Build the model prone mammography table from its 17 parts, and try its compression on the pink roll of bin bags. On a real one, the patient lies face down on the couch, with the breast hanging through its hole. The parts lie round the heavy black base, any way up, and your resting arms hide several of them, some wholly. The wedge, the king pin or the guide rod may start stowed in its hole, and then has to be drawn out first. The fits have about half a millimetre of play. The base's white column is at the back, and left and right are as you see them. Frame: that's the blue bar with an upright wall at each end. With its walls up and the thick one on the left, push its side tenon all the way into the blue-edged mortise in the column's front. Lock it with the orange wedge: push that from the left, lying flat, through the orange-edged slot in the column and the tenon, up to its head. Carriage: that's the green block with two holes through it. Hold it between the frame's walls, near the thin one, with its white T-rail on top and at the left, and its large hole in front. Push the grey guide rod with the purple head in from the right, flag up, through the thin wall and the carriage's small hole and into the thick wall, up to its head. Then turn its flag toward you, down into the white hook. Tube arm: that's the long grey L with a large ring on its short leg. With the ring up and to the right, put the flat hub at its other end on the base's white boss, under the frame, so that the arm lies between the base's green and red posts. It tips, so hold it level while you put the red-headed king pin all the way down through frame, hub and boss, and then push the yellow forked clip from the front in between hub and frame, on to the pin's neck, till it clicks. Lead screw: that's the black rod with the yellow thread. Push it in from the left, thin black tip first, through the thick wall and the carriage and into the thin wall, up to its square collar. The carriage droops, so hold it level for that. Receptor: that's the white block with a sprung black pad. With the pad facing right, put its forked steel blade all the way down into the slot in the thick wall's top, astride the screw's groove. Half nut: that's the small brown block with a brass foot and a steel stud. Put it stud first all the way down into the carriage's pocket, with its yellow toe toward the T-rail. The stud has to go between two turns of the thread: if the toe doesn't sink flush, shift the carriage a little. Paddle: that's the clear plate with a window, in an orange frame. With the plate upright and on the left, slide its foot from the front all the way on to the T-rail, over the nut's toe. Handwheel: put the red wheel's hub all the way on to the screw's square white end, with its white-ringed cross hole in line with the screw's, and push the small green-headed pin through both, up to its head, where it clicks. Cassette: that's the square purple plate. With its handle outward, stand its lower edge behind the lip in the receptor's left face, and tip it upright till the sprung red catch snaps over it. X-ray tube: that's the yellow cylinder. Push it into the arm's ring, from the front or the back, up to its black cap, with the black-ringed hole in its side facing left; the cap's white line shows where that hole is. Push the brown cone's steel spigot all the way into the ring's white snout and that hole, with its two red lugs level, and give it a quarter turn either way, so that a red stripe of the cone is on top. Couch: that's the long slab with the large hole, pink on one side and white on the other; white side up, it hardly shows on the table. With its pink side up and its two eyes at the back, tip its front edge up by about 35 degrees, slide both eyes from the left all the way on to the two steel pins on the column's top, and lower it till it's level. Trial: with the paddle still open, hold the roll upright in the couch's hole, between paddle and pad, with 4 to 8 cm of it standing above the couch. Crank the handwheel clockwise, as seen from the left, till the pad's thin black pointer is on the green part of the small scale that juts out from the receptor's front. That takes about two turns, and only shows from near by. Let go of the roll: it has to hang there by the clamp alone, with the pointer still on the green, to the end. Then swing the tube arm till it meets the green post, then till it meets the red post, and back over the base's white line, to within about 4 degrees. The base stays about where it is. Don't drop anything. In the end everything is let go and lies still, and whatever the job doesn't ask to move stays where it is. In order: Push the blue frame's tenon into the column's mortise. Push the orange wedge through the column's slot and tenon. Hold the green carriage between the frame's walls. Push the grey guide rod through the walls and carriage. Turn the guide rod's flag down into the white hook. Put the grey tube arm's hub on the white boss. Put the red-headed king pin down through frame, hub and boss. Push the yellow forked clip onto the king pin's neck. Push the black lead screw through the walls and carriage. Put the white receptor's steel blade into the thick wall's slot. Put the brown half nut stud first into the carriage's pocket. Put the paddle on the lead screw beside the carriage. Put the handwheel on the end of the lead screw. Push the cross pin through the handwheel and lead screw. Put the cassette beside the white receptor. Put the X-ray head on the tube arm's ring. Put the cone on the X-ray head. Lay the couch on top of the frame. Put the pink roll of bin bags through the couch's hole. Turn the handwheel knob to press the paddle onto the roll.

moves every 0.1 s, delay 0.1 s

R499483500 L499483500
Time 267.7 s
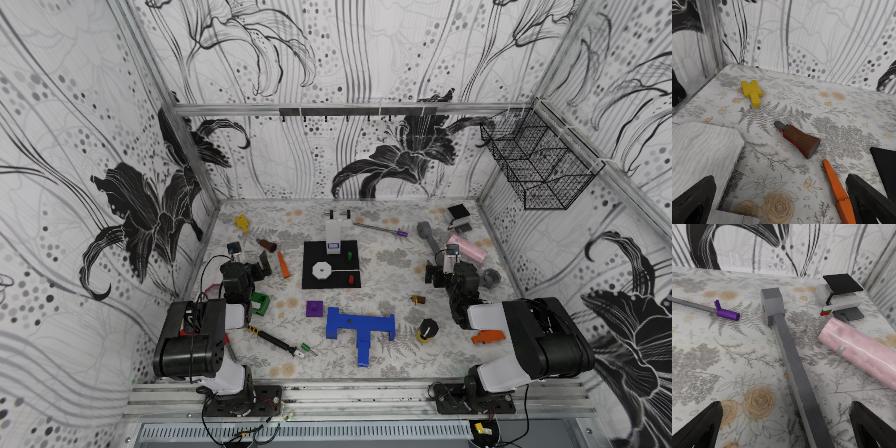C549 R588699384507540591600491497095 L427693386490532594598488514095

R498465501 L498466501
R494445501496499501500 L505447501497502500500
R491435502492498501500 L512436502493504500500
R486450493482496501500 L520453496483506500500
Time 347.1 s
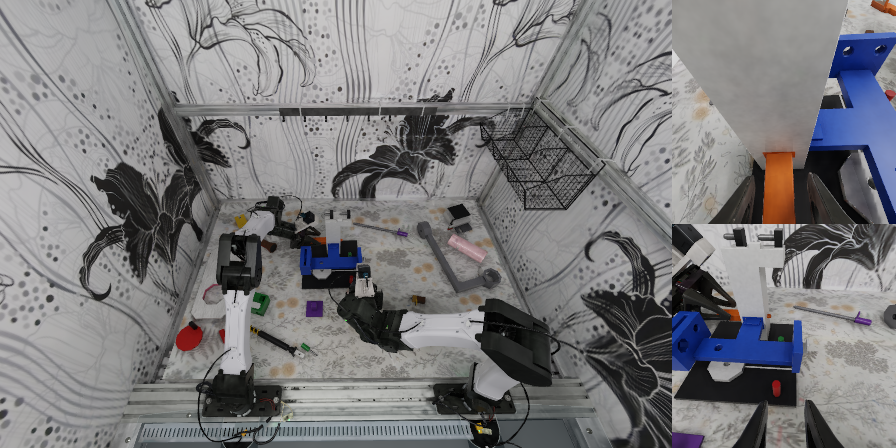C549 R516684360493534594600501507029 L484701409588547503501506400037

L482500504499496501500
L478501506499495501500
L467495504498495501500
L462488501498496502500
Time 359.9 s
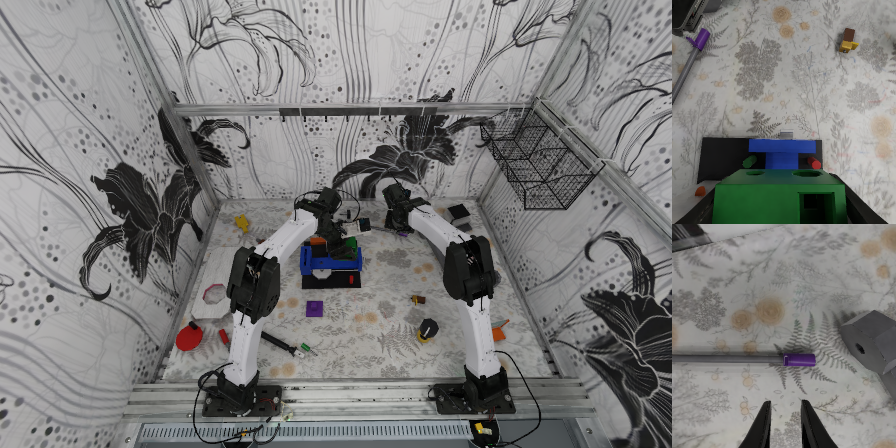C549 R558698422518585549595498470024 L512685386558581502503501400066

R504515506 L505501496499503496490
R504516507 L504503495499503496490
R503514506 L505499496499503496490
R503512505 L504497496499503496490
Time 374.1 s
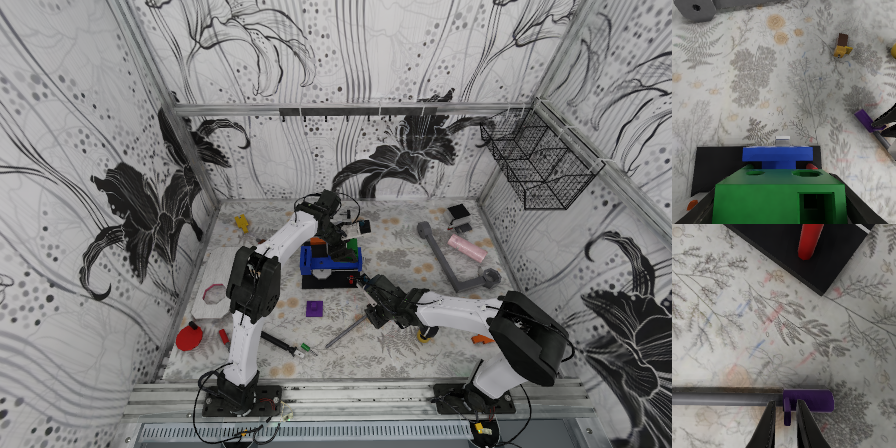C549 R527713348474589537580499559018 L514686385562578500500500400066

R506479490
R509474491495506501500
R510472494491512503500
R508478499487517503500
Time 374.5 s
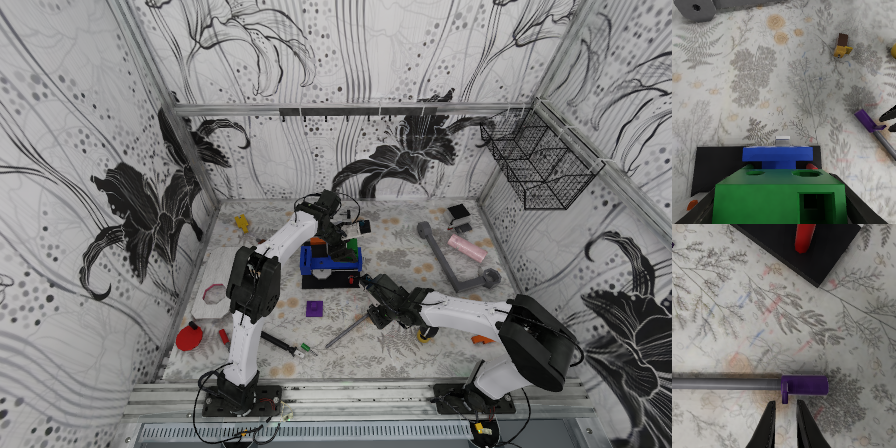C549 R528709347475590535582500558018 L514686385562578500500500400066

R509485500485520503500
R509491498484521503500
R509496497483521502500
R509499497482521502500
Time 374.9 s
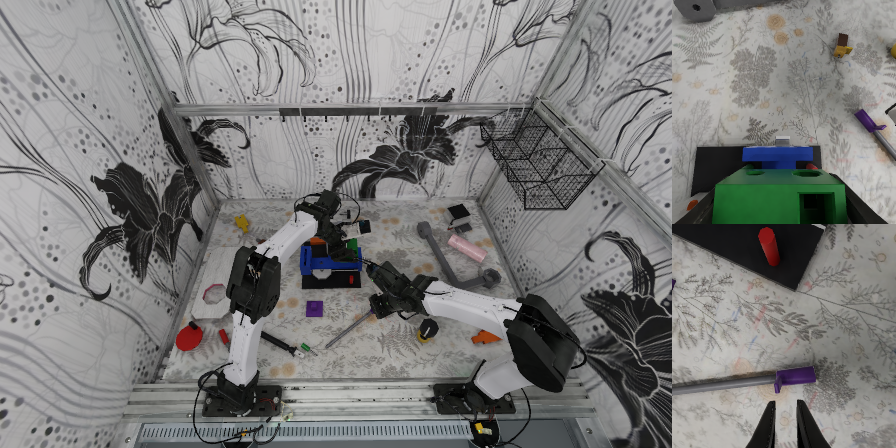C549 R530704349475592531589509544018 L514686385562578500500500400066

R507498499482522502500
R506496499483522502507
R506496499483522502507
R507496498483522502507
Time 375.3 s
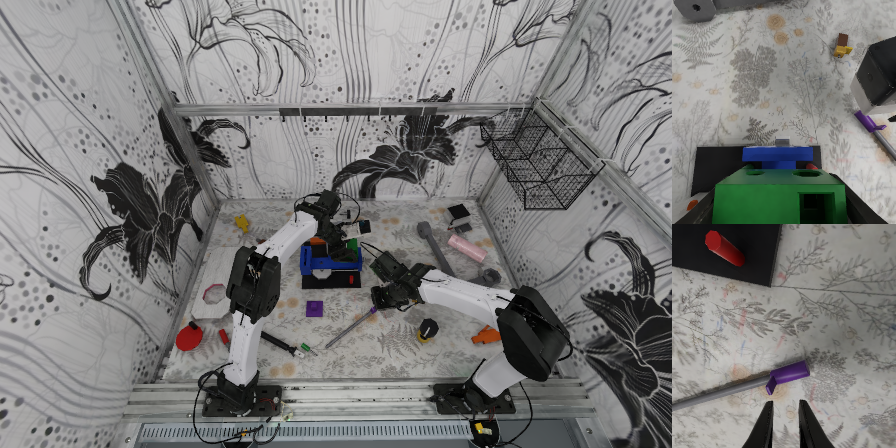C549 R532704351478596520596518519023 L514686385562578500500500400066

R507496498483522502500
R507495498483522501506
R506495498483522501500
R507494498483522501500
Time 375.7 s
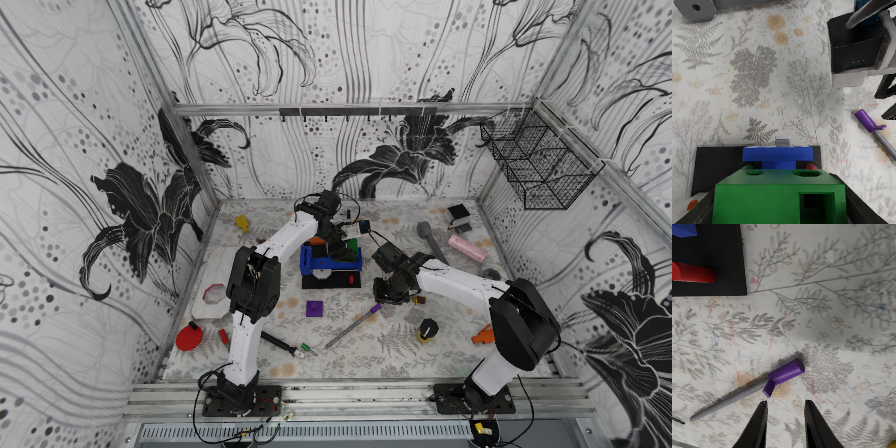C549 R533704352478597510597522495030 L514686385562578500500500400066

R507495497483522500500
R508494496483522500500
R507494496483522500500
R507493496482523499500
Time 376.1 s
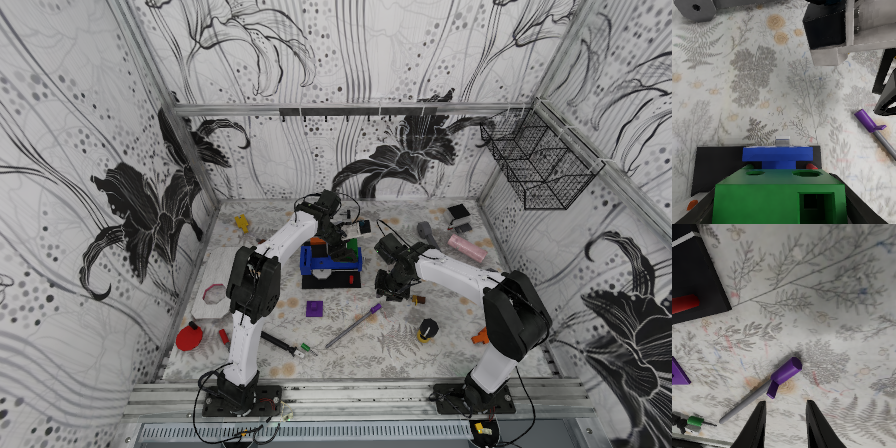C549 R535703354477597503594522474031 L514686385562578500500500400066

R507493497482523499500
R507493496482523499500
R508494494482522499500
R507494494482522498500
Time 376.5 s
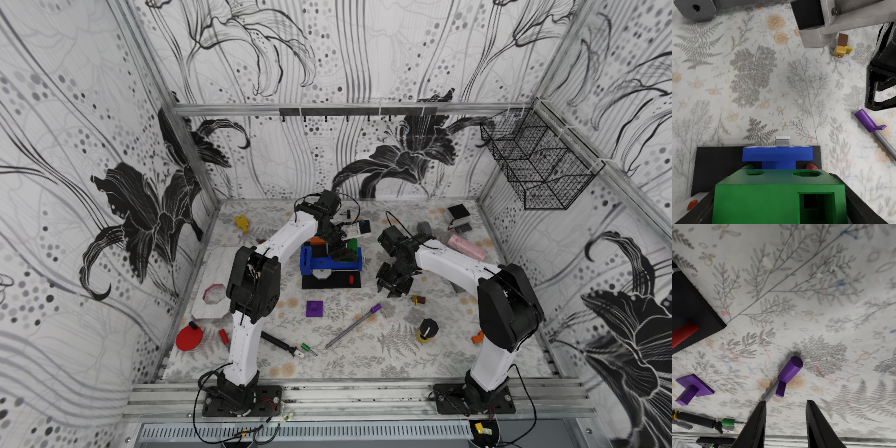C549 R536702357475597494584519449031 L514686385562578500500500400066

R506495494481522498500
R505497494481522498500
R505500493481523498500
R502505490485517498500
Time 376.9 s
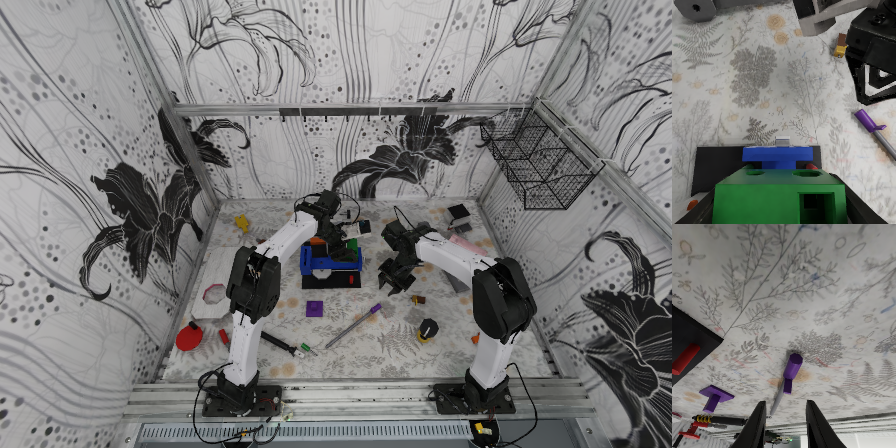C549 R538701358472595486571511430031 L514686385562578500500500400066

R499507488489511498500
R498508488492506498500
R499509488493504498500
R499511488494503498500
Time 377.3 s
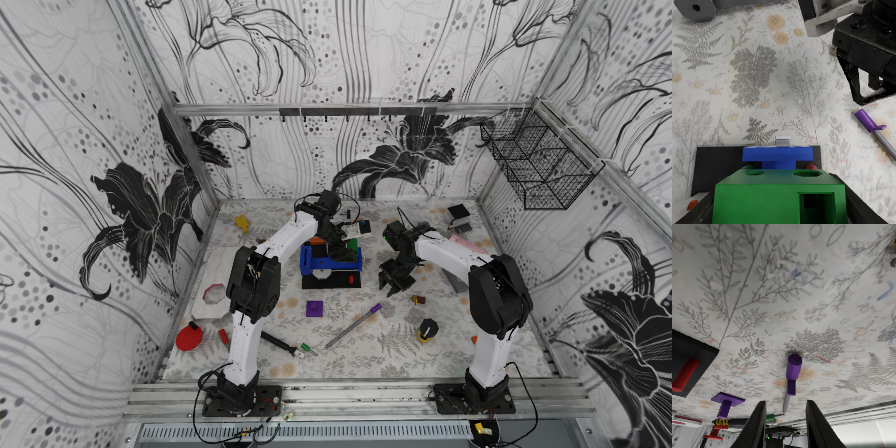C549 R537703358470594483562505422031 L514686385562578500500500400066

R499511488494502498500
R498511489495501498500
R497510489495500498500
R498507489496500498500
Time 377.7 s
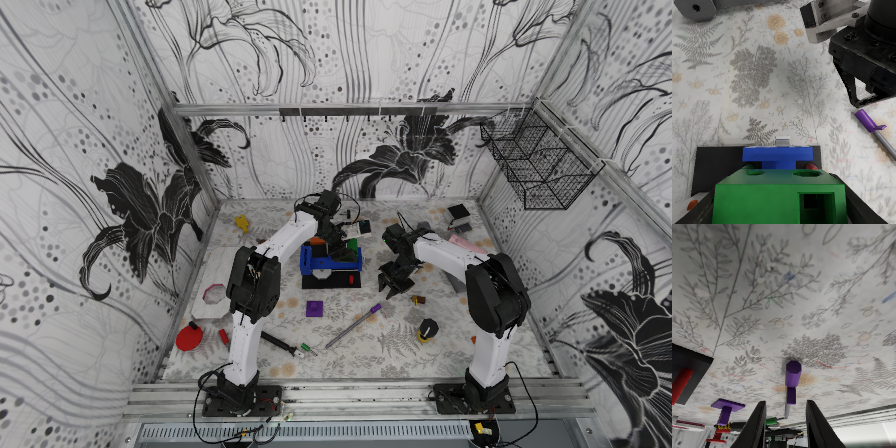C549 R537706357470594482560504420031 L514686385562578500500500400066

R498504489496500498500
R499503489496500498500
R500502489496500498500
R500502488496499498500
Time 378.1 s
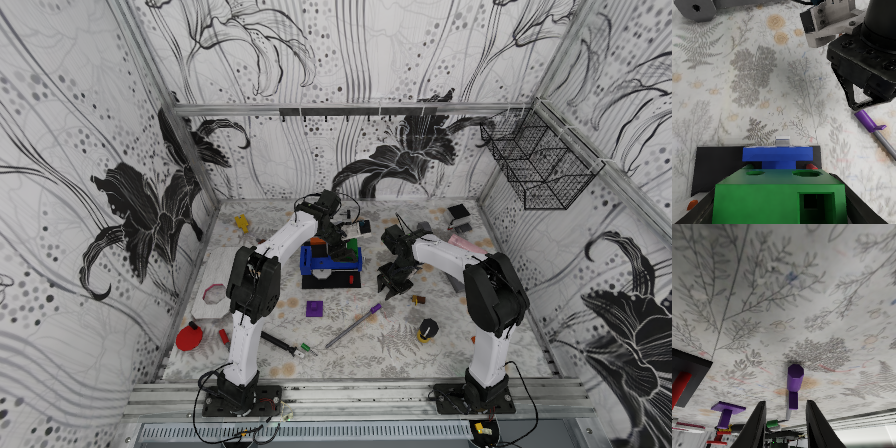C549 R537707357469593482559504420031 L514686385562578500500500400066

R501502488496499498500
R501501490496499498500
R502500492496500498500
R502500494497500499500
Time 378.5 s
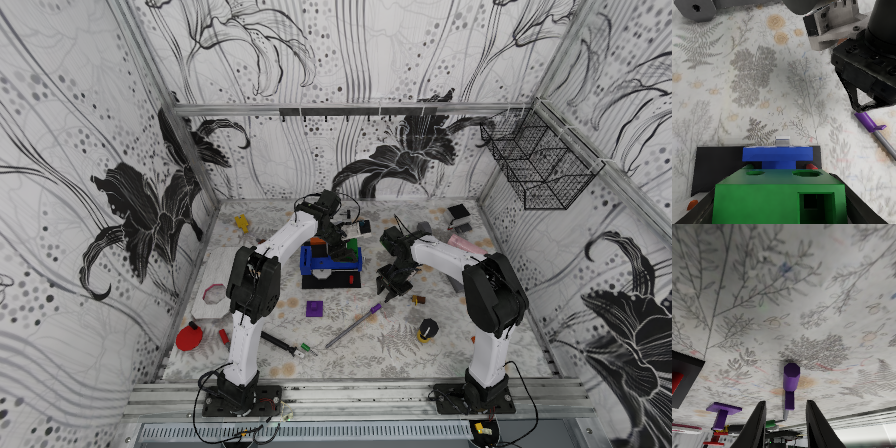C549 R536708355470593480560502420031 L514686385562578500500500400066

R501500497
hold
hold
hold
